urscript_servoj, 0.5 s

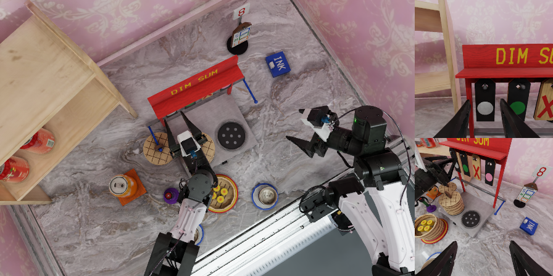R joints -17 40 43 -44 -41 -30, 235 -264 243, 74 45 -49, 52 -85 1, 77. L joints -49 117 57 77 -45 12, 412 4 239, 98 -5 21, -6 -100 0, 45. Camera 186 39 1144, 15 -9 -98, -51 -86 0
servoj([-0.2994, 0.7050, 0.7507, -0.7681, -0.7103, -0.5270]) # right
rq_move(46) # right
servoj([-0.8628, 2.0411, 0.9914, 1.3386, -0.7892, 0.2024]) # left
rq_move(132) # left

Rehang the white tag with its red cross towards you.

rq_move(43) # right
servoj([-0.8339, 2.0649, 1.0423, 1.2944, -0.7593, 0.1804]) # left
rq_move(131) # left
